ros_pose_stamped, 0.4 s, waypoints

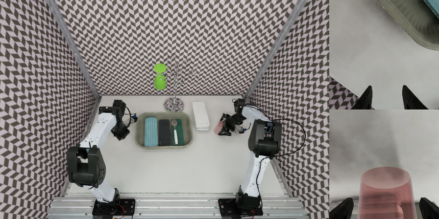R 433 -300 38, 11 41 -90, -96 29 1, 92. L 327 303 129, 13 9 -99, -69 -71 -15, 42. Camera -117 57 897, 63 0 -77, 0 -100 0
right_pose: {position: {x: 0.4330, y: -0.3000, z: 0.0384}, orientation: {x: -0.581, y: 0.784, z: 0.136, w: 0.173}}
right_gripper: {position: 0.0925}
left_pose: {position: {x: 0.3268, y: 0.3027, z: 0.1286}, orientation: {x: -0.923, y: 0.377, z: -0.041, w: 0.066}}
left_gripper: {position: 0.0418}

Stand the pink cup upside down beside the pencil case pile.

right_pose: {position: {x: 0.4280, y: -0.3250, z: 0.1134}, orientation: {x: -0.586, y: 0.782, z: 0.131, w: 0.169}}
right_gripper: {position: 0.0926}
left_pose: {position: {x: 0.3268, y: 0.3027, z: 0.1281}, orientation: {x: -0.921, y: 0.380, z: -0.039, w: 0.070}}
left_gripper: {position: 0.0415}
